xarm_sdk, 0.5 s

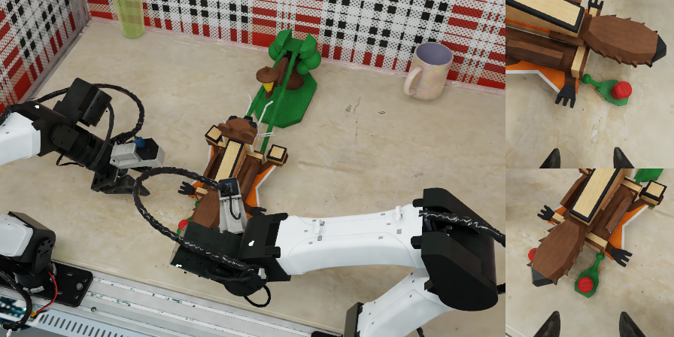R 110 -46 138, 73 29 -62, 42 -91 7, 46. L 191 154 112, 23 -63 -74, -97 -16 -16, 43. Camera -397 -216 952, 62 17 -77, 27 -96 0
right.set_servo_cartesian([110.2, -46.2, 138.2, 173.9, -51.6, 29.7])
right.set_gripper_position(414)
left.set_servo_cartesian([190.6, 153.6, 112.3, -167.7, -40.6, -88.7])
left.set_gripper_position(391)

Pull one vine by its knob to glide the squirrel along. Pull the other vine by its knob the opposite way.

right.set_servo_cartesian([113.5, -46.6, 56.9, 167.5, -55.5, 39.6])
right.set_gripper_position(416)
left.set_servo_cartesian([169.0, 108.3, 62.6, -161.1, -43.7, -111.5])
left.set_gripper_position(392)
